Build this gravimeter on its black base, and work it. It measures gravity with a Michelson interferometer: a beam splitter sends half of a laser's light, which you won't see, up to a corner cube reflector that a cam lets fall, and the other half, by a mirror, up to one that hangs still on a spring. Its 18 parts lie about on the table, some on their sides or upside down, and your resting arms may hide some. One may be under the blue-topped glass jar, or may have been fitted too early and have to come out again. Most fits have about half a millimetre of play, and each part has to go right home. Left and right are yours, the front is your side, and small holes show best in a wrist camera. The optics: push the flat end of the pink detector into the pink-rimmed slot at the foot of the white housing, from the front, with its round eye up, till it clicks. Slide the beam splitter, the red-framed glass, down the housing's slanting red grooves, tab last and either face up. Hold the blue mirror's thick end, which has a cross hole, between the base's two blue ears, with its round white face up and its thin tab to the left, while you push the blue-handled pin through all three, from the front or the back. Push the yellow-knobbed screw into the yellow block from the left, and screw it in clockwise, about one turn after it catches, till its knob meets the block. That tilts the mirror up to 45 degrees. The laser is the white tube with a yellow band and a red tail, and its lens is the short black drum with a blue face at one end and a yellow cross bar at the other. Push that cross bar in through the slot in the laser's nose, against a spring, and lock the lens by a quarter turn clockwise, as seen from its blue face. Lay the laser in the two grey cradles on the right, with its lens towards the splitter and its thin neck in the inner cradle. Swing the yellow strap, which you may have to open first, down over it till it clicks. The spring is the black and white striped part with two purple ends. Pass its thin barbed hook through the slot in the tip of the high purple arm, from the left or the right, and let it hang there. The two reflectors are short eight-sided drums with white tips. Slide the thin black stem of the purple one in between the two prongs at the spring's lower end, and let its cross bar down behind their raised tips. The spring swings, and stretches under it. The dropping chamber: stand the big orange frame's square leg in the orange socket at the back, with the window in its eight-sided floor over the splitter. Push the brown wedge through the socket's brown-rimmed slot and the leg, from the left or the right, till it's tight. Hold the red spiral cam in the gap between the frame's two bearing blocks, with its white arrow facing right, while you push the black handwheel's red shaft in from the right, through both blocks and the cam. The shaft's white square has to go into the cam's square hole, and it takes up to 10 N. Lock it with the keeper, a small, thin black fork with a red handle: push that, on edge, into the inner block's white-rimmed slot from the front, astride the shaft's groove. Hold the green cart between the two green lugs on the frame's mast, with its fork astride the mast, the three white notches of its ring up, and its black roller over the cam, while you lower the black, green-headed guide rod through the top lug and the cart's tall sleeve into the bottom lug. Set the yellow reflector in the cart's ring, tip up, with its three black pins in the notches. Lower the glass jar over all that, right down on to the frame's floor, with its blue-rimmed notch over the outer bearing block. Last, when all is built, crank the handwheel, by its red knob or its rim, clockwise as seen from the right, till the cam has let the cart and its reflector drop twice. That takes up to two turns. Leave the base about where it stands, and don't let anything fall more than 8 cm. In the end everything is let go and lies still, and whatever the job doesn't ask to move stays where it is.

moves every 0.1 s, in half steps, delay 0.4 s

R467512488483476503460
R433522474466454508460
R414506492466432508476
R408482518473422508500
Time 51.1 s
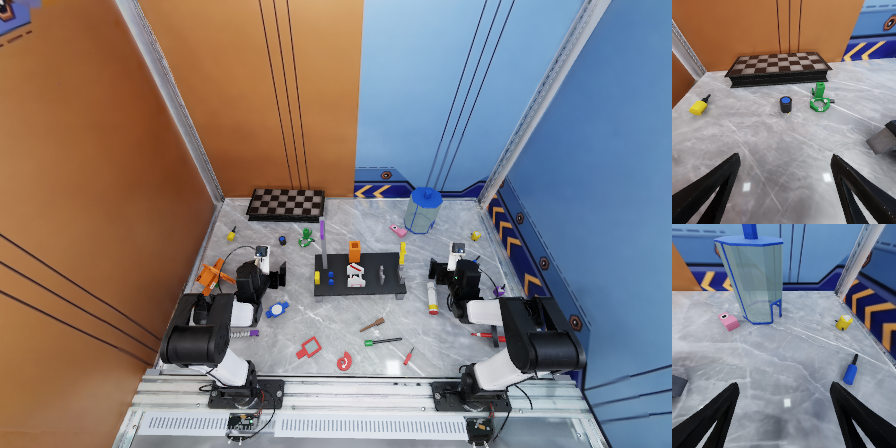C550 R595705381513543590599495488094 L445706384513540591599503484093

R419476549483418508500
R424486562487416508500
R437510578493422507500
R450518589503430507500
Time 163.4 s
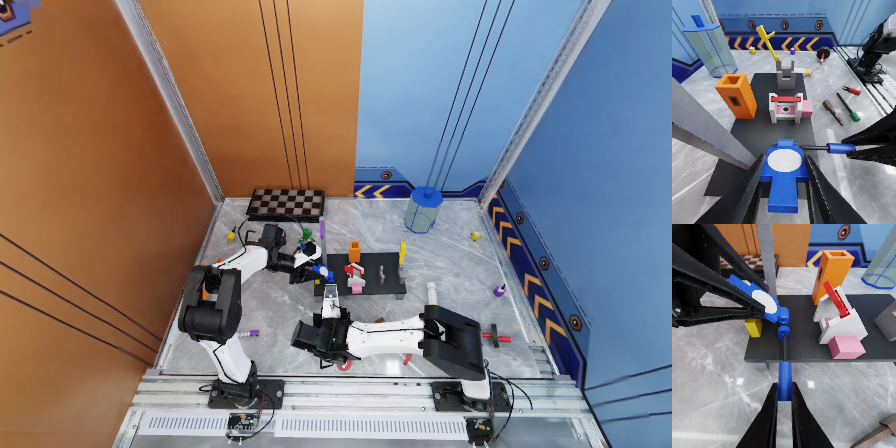C550 R496703344501550586600499500013 L490694365590543500500500400040

R496498499498500503490
R493500500495500504490
R492500502495498504490
R491498503495498504490
R489498502495498504490
R487498501495498504490
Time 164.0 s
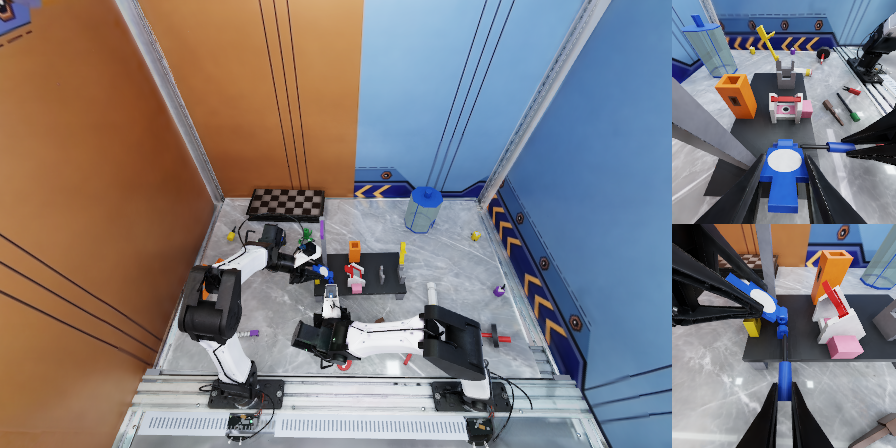C550 R496703344501550586600498500013 L490694365590543500500500400040

R489498502495498504490
R490500501495498504490
R490500501496498502490
R492500502
R494500501
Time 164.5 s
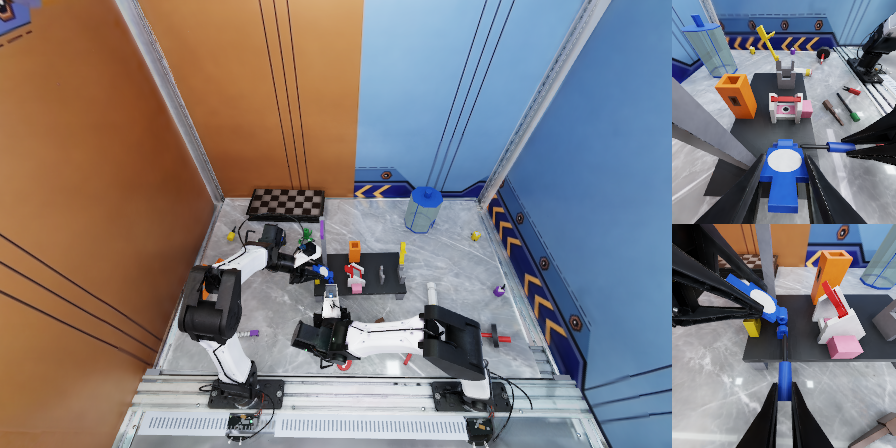C550 R496703344501550586600498500013 L490694365590543500500500400040

hold
hold
hold
hold
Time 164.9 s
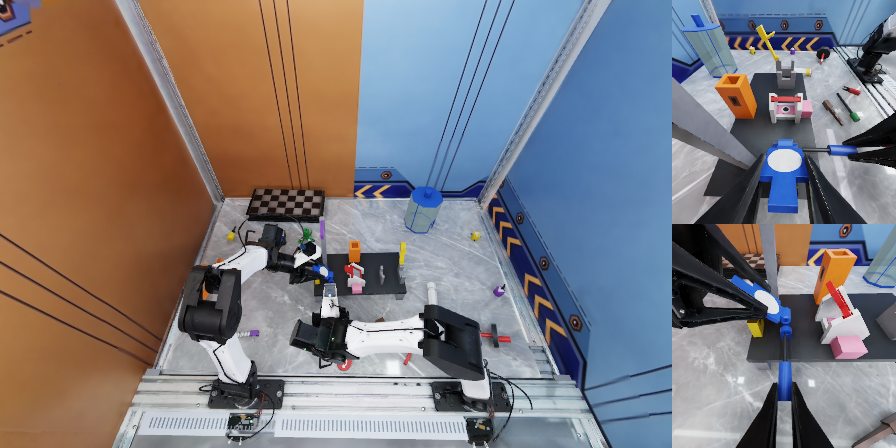C550 R495703344500551586600500500013 L490694365590543500500499400040

hold
L500496500513498499490
L500492500527498496490
L501492503526498498490
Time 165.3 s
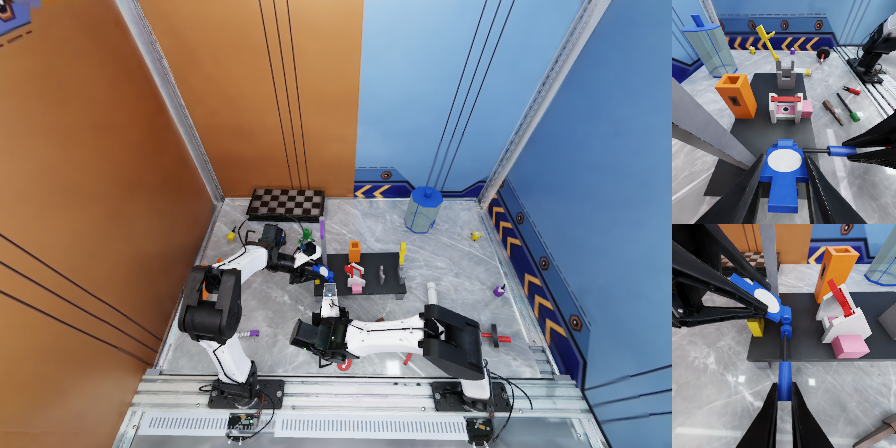C550 R495703344500552585600500500013 L490694365590543500500499400040

L501490513520498499490
L503494517513498499490
L501500513507498500490
L502502508
L502500508
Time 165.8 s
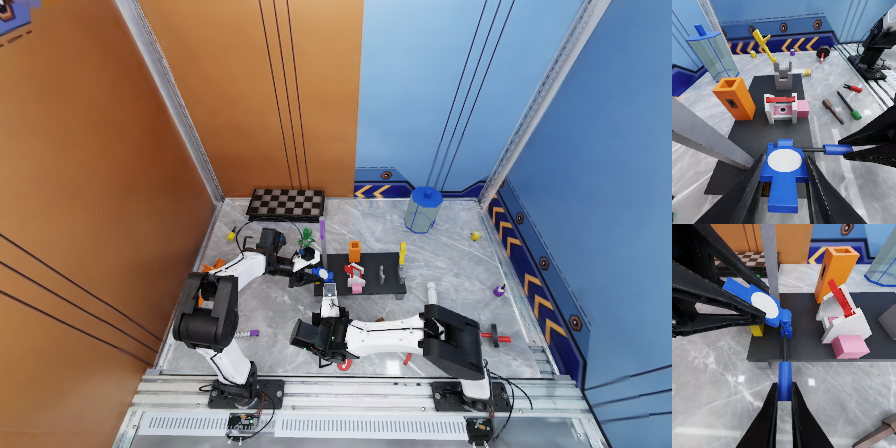C550 R495703344500552585600500500013 L490693363591542503500507400040

L501502506
L501502503
hold
hold
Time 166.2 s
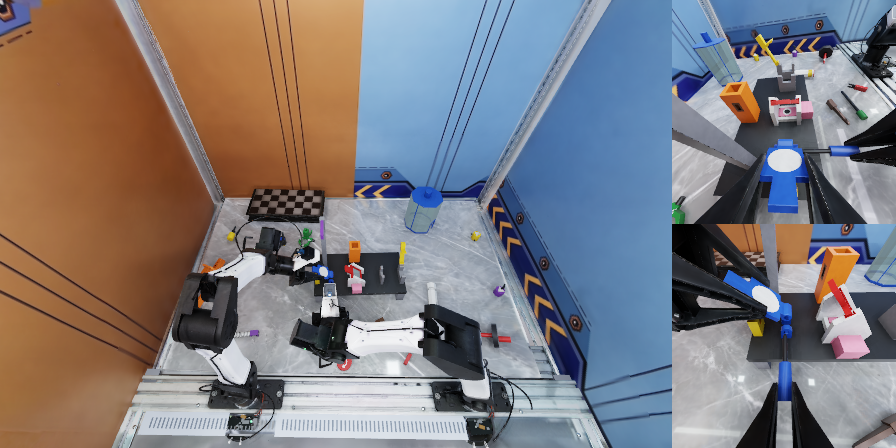C550 R495703344500552585600499500013 L490693365591541505501511401040

hold
hold
hold
L497504501
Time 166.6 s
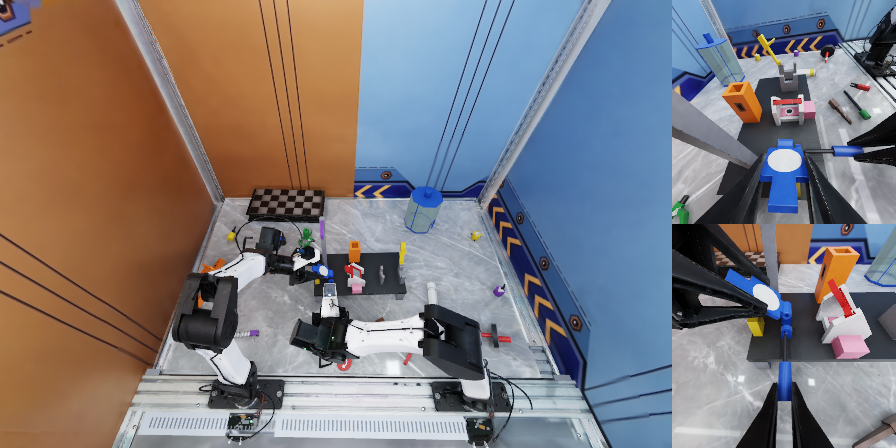C550 R495703344500552585600499500013 L490693365591542506501512401040

L495508504
L496510502
L496514502
L496516502
L496518502
L498516499
L501516496
L501514496
L501510496
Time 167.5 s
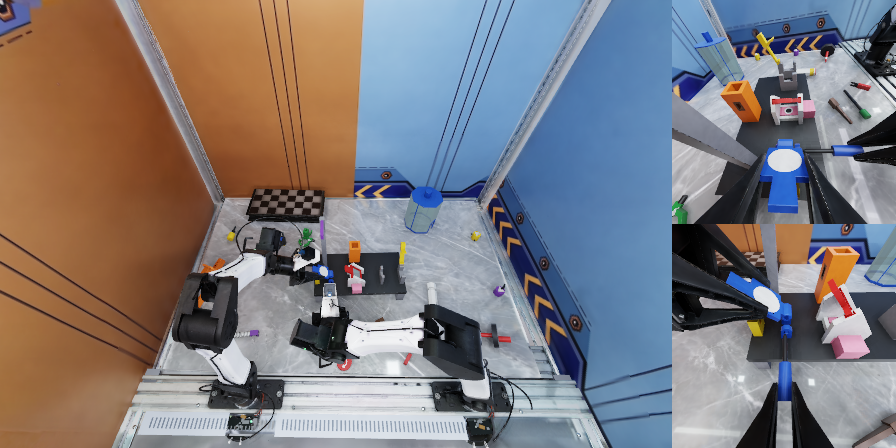C550 R495703344500552585600499500013 L490694365591542506501512401040

L499506497
L501506496
L498504499493500500490
L496504502490500501490
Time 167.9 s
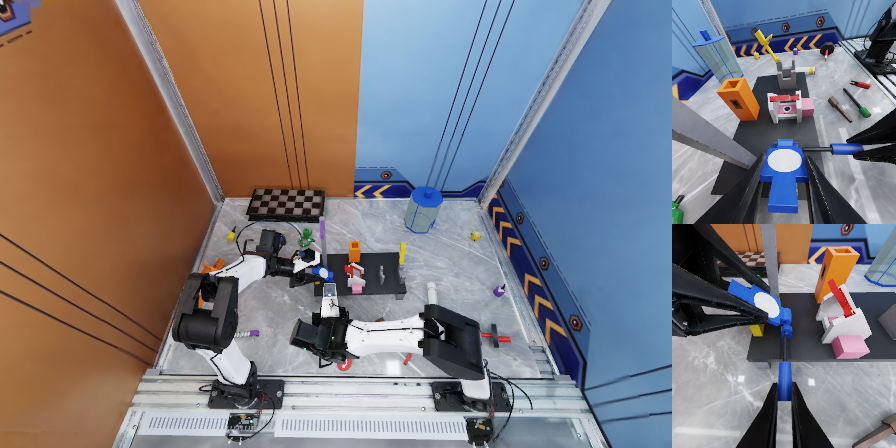C550 R495703344500552585600499500013 L490695364591542506501512401040

L496504502486500500490
L497504508483500500490
L498508506479500498490
L498510506478500500490
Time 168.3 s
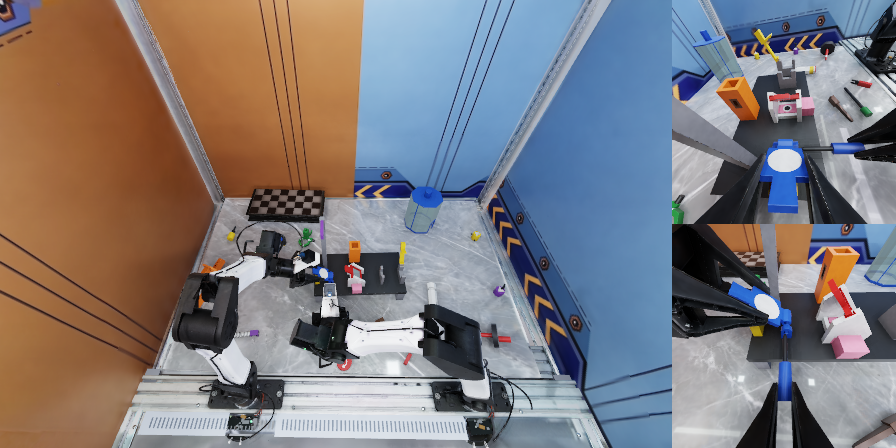C550 R495703344500552585600500500013 L490695364591542506501512401040

L499508504482500498490
L499504504487500498490
L498504503489500498490
L499504504491500496490
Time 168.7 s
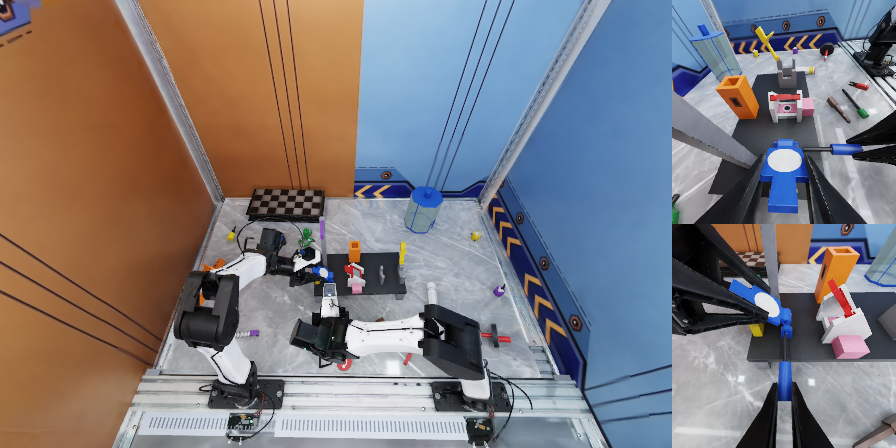C550 R495703344500552585600500500013 L490695365590543504501507400040

L499506504492500497490
L501506503492500497490
L501504503493502496490
L500498500
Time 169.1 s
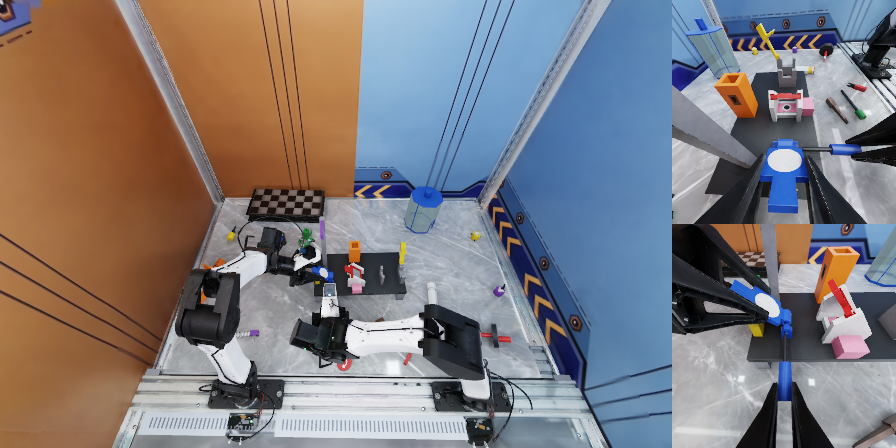C550 R495703344500552585600500500013 L490695365590543503501505400040

L500496500
L498496499
L497496501
hold
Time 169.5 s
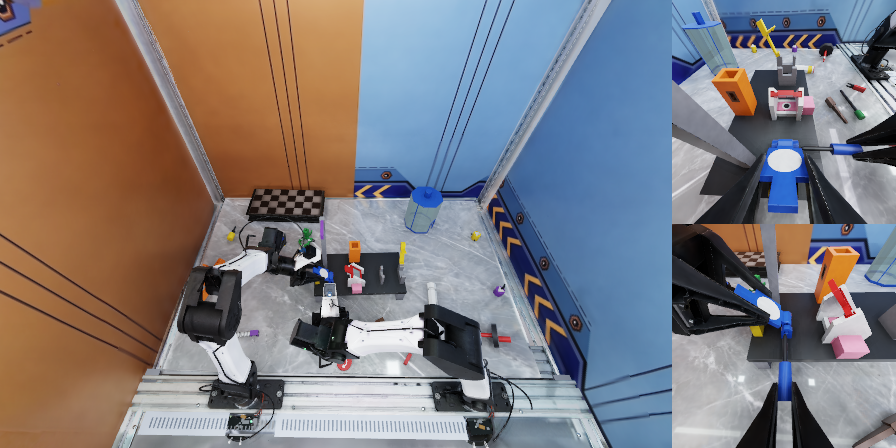C550 R495703344500552585600500500013 L490697365590543502501501400040

hold
hold
hold
hold
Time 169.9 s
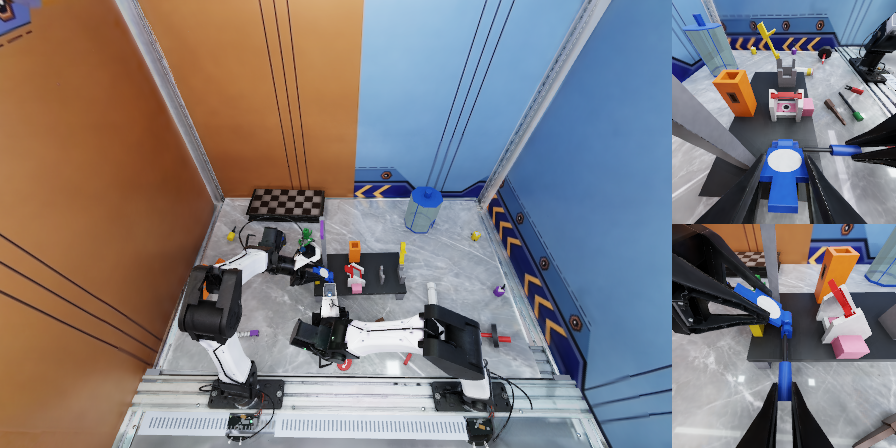C550 R495703344500552585600500500013 L490696365591542501501500400040

hold
L500502500499498502490
L498504499498498503490
L498508499497498505490
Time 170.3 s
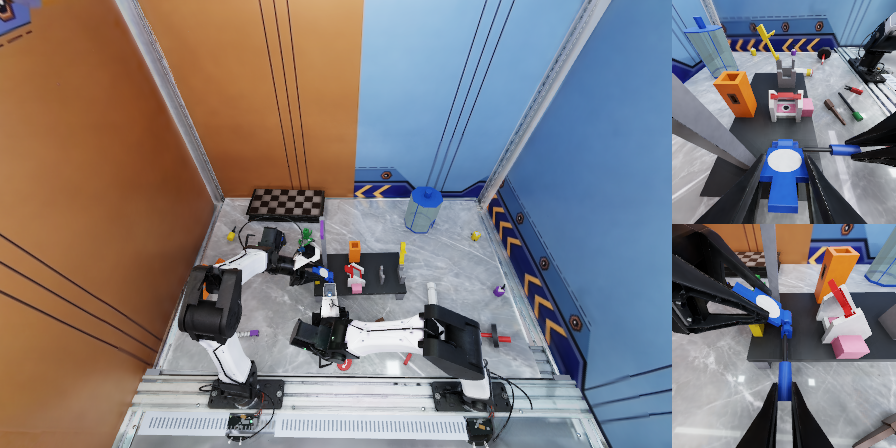C550 R495703344500552585600500500013 L490696365591542501501501400040

L497512498497498505490
L497514498496498507490
L497516498497498505490
L497518498497498505490
L498520499497498505490
L498520499
L498520496
L499518497499498504490
L499514497
L499514497501498503490
L499514497
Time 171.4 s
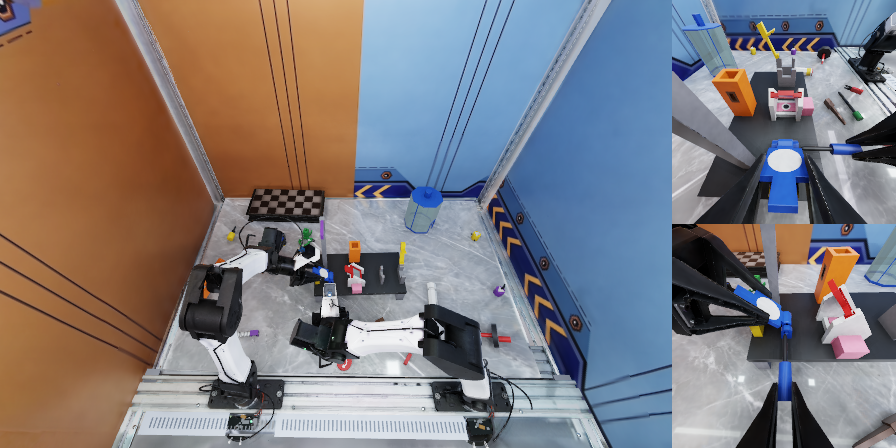C550 R495703344500552585600500500013 L490697365591542501501500400040

L499512497
L499508497
L499506497
hold
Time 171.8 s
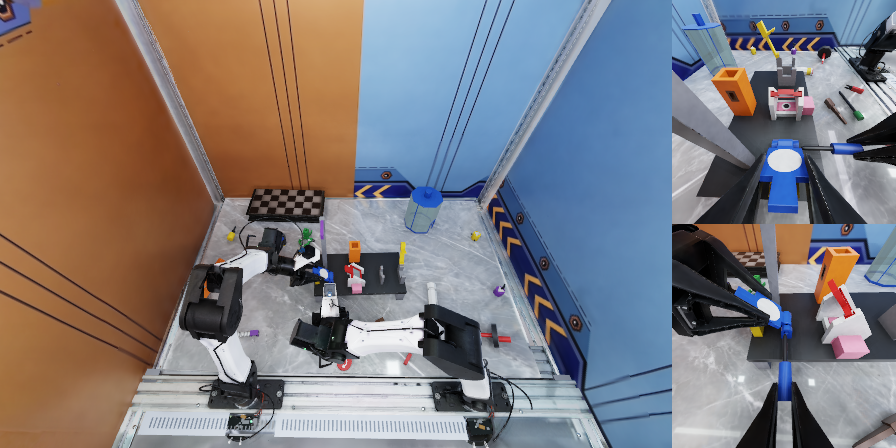C550 R495703344500552585600500500013 L490697365591542501501500400040

hold
hold
hold
hold
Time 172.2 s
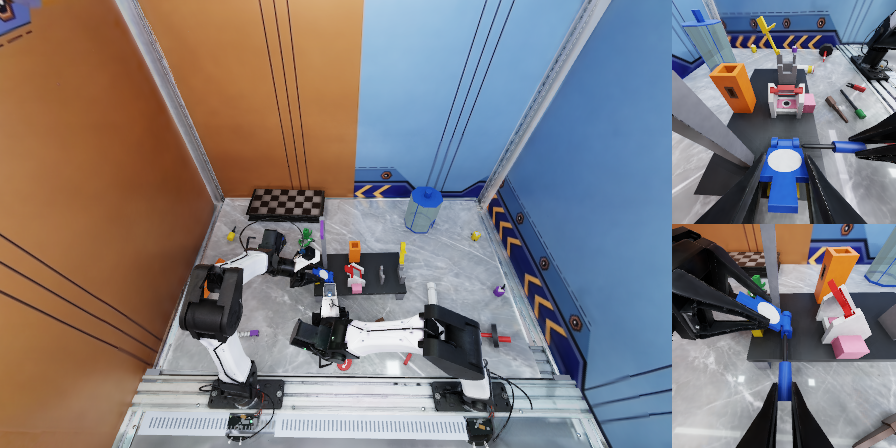C550 R495703344500552585600500500013 L490699365591542502502500400040

R502502504 L503496499
R504502505 L506494499
R504502505 L506494499
R502502504 L503494499
L503494499
L503492499
